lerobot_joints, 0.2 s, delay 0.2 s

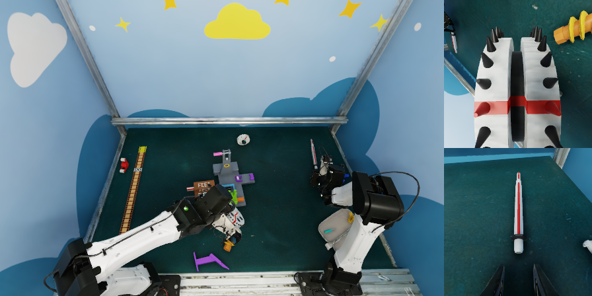R joints -8 114 40 41 -3 -2, 448 -396 21, 82 -14 -55, -16 -99 0, 34. L joints -54 71 52 -34 -11 95, 215 54 167, 49 -38 -78, -41 69 -59, 33. Camera -112 78 906, 63 -3 -78, -2 -100 2
{"right_j1.pos": -8.3, "right_j2.pos": 113.6, "right_j3.pos": 39.9, "right_j4.pos": 41.0, "right_j5.pos": -2.9, "right_j6.pos": -2.0, "right_grip.pos": 38, "left_j1.pos": -54.2, "left_j2.pos": 70.7, "left_j3.pos": 52.4, "left_j4.pos": -33.7, "left_j5.pos": -10.9, "left_j6.pos": 95.3, "left_grip.pos": 36}

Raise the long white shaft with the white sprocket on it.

{"right_j1.pos": -8.3, "right_j2.pos": 116.7, "right_j3.pos": 43.9, "right_j4.pos": 41.7, "right_j5.pos": -3.1, "right_j6.pos": -1.7, "right_grip.pos": 37, "left_j1.pos": -54.2, "left_j2.pos": 70.7, "left_j3.pos": 52.4, "left_j4.pos": -33.7, "left_j5.pos": -10.9, "left_j6.pos": 95.3, "left_grip.pos": 0}
